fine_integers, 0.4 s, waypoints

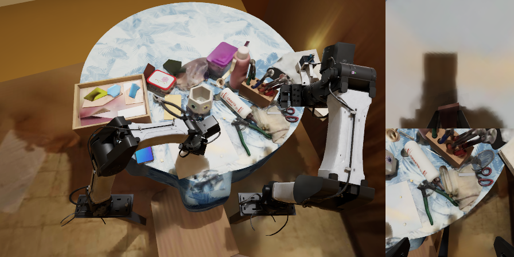R 274 -355 301, 44 2 -90, 0 -100 -2, 95. L 220 -34 31, 17 -5 -98, -29 -96 0, 19. Camera -127 -16 857, 48 -1 -88, -1 -100 1
27427,-35545,30097,-30388,26,-7013,9460,21998,-3388,3113,30683,-4578,2724,1932

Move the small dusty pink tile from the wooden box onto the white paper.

27425,-35540,30102,-30386,24,-7015,9460,22198,-3159,3036,30828,-4539,2885,0
